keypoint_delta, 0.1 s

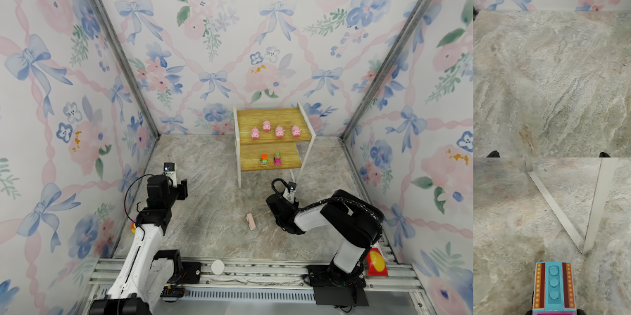R 233 830 451, 30 41 86, 95 1 -33, 28. L -246 689 434, 2 50 87, 100 0 -2, 62. Camera 869, 0 78 63, 100 1 0

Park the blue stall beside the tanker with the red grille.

R472458495494496501487496507 L500500500505500500496500500
